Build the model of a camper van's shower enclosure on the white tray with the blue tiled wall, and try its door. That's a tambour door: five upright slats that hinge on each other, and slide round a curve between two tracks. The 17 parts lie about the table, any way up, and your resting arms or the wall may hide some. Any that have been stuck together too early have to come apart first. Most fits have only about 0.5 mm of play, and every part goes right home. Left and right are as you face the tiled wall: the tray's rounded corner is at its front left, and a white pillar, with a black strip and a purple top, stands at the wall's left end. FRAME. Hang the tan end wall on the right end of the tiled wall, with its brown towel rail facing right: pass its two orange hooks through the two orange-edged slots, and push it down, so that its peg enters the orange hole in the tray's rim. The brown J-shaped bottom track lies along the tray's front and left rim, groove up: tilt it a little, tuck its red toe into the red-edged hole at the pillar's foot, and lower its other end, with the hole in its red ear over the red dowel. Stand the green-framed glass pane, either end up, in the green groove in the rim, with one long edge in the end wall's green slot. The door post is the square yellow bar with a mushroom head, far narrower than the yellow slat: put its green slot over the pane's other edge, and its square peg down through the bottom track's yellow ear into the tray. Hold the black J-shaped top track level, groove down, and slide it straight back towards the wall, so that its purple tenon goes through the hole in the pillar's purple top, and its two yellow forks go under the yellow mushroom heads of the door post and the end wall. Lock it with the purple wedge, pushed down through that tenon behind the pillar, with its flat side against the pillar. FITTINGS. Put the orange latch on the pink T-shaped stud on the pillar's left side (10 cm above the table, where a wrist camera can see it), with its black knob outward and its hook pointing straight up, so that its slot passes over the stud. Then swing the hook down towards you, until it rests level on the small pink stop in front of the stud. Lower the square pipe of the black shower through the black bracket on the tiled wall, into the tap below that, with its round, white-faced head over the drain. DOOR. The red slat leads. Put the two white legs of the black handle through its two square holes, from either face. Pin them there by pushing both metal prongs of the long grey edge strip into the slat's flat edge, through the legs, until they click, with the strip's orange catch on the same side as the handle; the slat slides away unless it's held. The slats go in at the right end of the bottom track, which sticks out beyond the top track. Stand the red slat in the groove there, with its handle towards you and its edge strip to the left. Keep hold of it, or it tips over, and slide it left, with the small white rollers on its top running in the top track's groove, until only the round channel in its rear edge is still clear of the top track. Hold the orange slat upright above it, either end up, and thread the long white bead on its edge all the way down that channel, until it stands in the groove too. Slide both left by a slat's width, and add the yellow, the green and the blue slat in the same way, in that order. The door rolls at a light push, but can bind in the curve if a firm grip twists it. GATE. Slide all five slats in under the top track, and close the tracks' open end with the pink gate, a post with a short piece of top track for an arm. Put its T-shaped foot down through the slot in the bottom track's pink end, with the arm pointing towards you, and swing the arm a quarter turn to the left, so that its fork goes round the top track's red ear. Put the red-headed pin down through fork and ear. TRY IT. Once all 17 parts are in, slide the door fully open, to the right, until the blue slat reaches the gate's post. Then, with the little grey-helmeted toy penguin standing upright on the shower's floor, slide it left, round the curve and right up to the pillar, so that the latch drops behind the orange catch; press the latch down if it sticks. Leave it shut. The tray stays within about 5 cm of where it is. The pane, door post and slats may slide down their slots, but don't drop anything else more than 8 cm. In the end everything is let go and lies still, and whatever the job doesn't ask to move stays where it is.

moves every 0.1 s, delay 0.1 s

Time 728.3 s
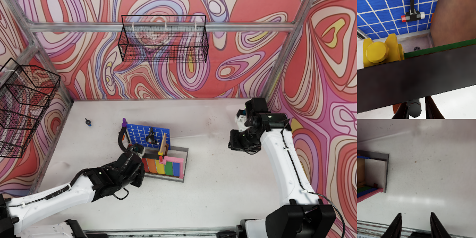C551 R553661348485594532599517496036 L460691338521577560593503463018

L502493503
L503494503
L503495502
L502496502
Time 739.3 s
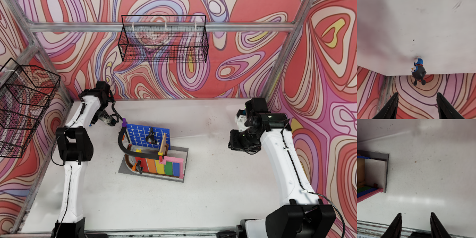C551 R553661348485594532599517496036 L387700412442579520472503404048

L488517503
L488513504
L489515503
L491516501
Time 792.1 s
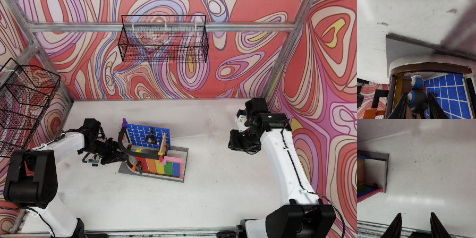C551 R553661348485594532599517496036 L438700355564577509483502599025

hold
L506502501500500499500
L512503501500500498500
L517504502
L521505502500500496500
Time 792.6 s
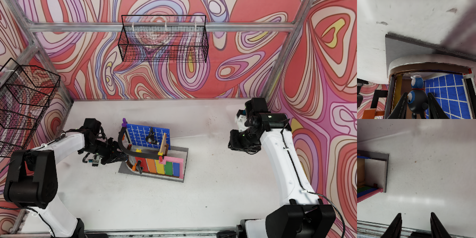C551 R553661348485594532599517496036 L440700356564576510483501599025

L520508502499499497500
L518511502498499497500
L516513500498499499500
L514515499
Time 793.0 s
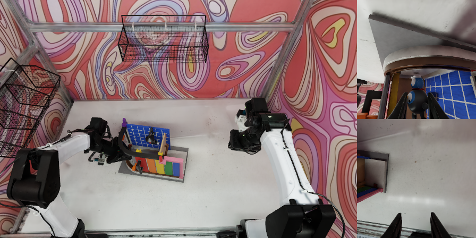C551 R553661348485594532599517496036 L445702357565576510484501599025

L510512498
L507513499498498501500
L505514499498498502500
L505514498498499502500
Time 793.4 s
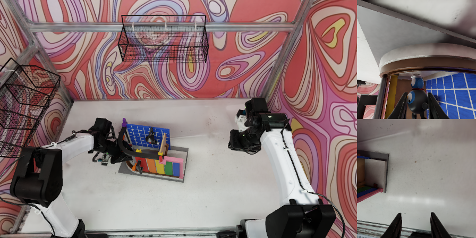C551 R553661348485594532599517496036 L447703358564576510483501599025

L504514497498499503500
L502515497498499503500
L501514496498499503500
L501514496498499502500
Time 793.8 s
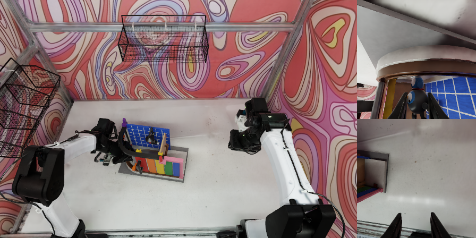C551 R553661348485594532599517496036 L448704358562578510483501598025

L501513495
L501513496
L501512496
L501511496
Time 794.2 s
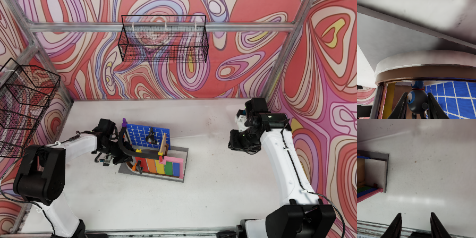C551 R553661348485594532599517496036 L448706358561578510482501598025

L501510495
L501509495
L501507495
L501504498
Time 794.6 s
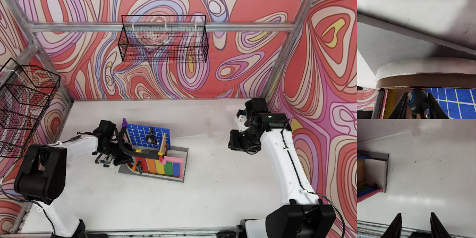C551 R553661348485594532599517496036 L448707358561578510482502598025

L500504498
L500504497
L500503497
L499503497
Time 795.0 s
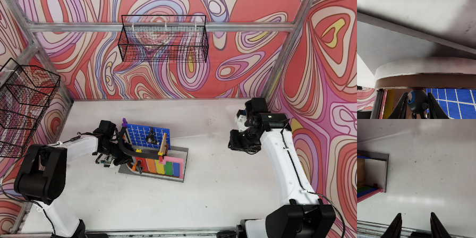C551 R553661348485594532599517496036 L449707358562578510482501598025

L499503497
L499503497
L499503497
L499503497
L499503497
L500503498
L500503498
L500503499
L500503500
L500503500
L500503500
L500503500
L500503500
L500503500
L500503500
L500503500
L500503500
L500503500
L500503500
L500503500
L500503500
L500503500
L500503500499501501514
L500503500
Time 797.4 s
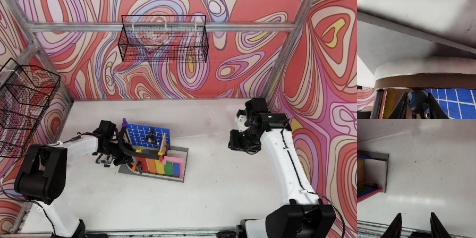C551 R553661348485594532599517496036 L448708358561579510482502598030

L500500501500500500496
L500491506503500498495
L500491506503500498500
L501490506503500498500
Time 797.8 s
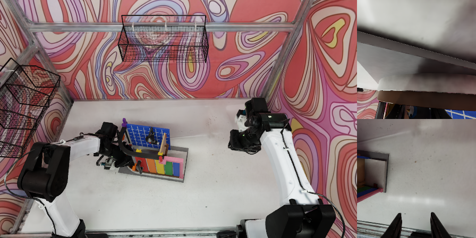C551 R553661348485594532599517496036 L449711356560580507482505598033

L502490505503501498500
L502491505503501498500
L502491505503501498500
L502491505503500498508
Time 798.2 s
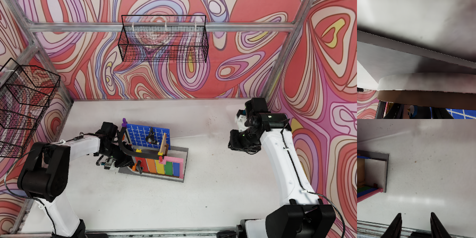C551 R553661348485594532599517496036 L449710356560580506483505598035

L502492505503500498508
L502493504
L501496503
L500498503
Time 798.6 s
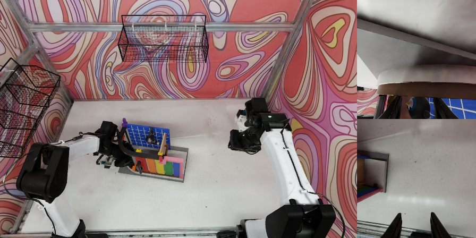C551 R553661348485594532599517496036 L449709357561579507483504599040

L500499502
L496497502
L493495502501499499500
L491492501
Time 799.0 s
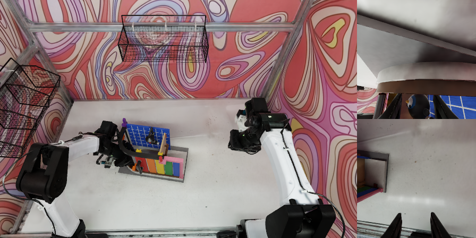C551 R553661348485594532599517496036 L449708357562578508483503598040

L490491499500499498500
L488490496
L485490495499501498500
L481491493
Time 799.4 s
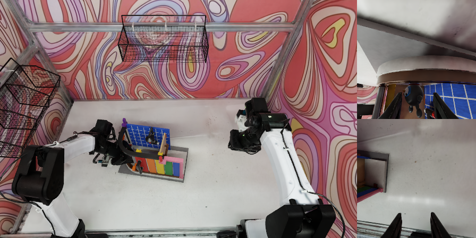C551 R553661348485594532599517496036 L444704358563577511481501598040

L480493492
L483495491
L486497491
L489498492
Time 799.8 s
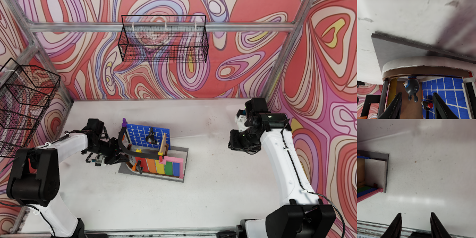C551 R553661348485594532599517496036 L439702357564576511481501598040

L490498492
L491498493
L491498493
L491498494
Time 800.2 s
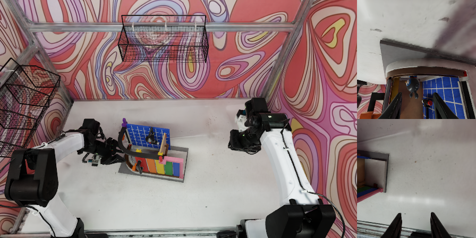C551 R553661348485594532599517496036 L436701357564576511482501598040

L492499494
L495499495
L497500495
L499500496
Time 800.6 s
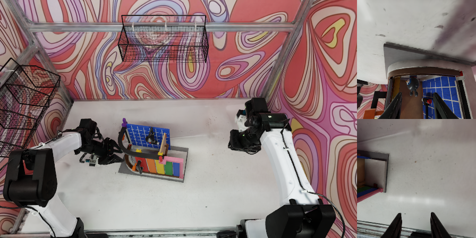C551 R553661348485594532599517496036 L434701356564576511483501598040

L499500496
L499500496
L499500496
L499500497
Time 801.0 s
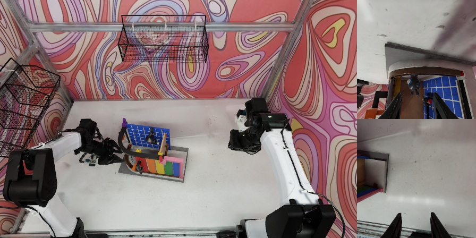C551 R553661348485594532599517496036 L434701356564576510483501599040

L499500498
hold
hold
hold
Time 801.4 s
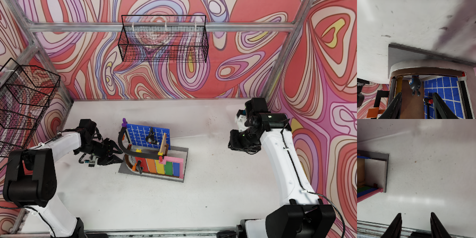C551 R553661348485594532599517496036 L434701355564576509483503598040

hold
L503500486501502505500
L505500471502505509500
L506502457503509514500
L505507450503511516500
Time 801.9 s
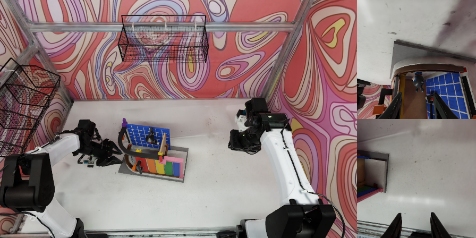C551 R553661348485594532599517496036 L435698350561578511486497599040

L502512457502510516500
L500513462503511516495
L501512467505513517495
L502510472508516517500
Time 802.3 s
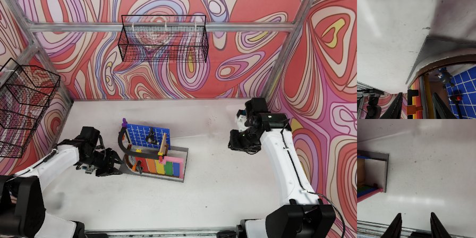C551 R553661348485594532599517496036 L438697338552585508499491600036

L501509476510517517500
L498508484511516517500
L497509489512515518500
L493508495512514520500
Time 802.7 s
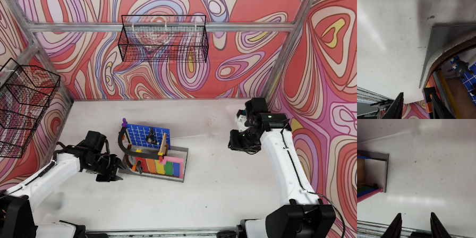C551 R553661348485594532599517496036 L440695333543589511518479596036

L489507498513513521500
L486505500514512521500
L486503499514513521500
L487502498514514521495
